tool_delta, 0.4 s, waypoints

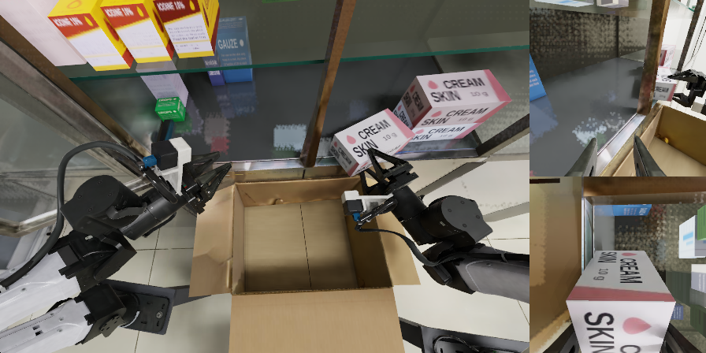R 208 440 237, -44 2 90, -1 -100 2, 65. L -110 351 198, 75 9 65, 65 -1 -76, 30. Camera 600, -6 90 42, 100 7 0

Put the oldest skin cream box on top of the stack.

R503540500499502500493 L501500500500500500499
